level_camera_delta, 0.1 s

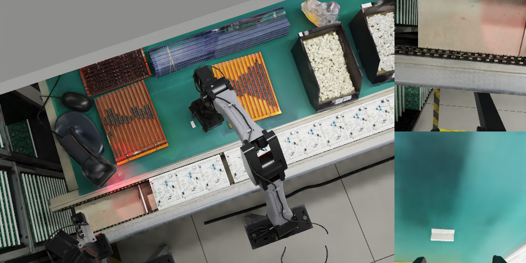R 7 1290 273, -27 94 -21, 55 -2 -83, 55. L -305 1233 -113, -7 99 15, 91 0 42, 30. Camera 1337, 0 98 19, 100 0 0

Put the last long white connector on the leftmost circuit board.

R487481508520449521501 L500500500500500500500
